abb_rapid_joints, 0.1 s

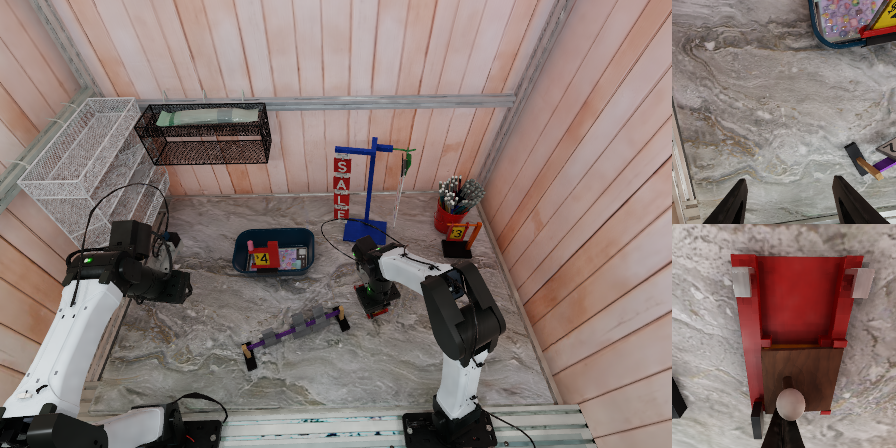R joints 25 107 67 -50 0 4, 296 -171 28, 1 0 -100, 34 -94 1, 0. L joints 3 71 70 -67 4 10, 269 305 207, 36 -5 -93, -14 -99 0, 60. Camera -114 -51 893, 64 -2 -77, -3 -100 0
T_ROB_R: MoveAbsJ [24.5,106.6,66.9,-49.8,0.3,4.4], vmax, fine, tool0;
T_ROB_R: g_MoveTo 0.0;
T_ROB_L: MoveAbsJ [2.6,70.9,69.7,-67.3,4.1,9.8], vmax, fine, tool0;
T_ROB_L: g_MoveTo 60.3;

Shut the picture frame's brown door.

T_ROB_R: MoveAbsJ [25.1,107.1,66.6,-49.1,0.6,5.2], vmax, fine, tool0;
T_ROB_L: g_MoveTo 60.1;
